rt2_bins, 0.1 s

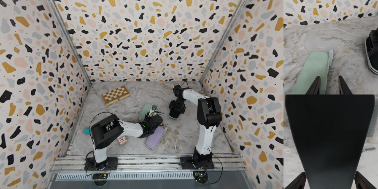R 369 -233 43, -1 1 -100, -46 -89 -1, 77. L 313 -37 118, 91 -20 -37, -22 -98 -1, 29. Camera -145 62 870, 64 -2 -77, -1 -100 1

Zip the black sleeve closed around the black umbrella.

0 128 125 128 127 127 113 157 128 128 128 128 128 128 180
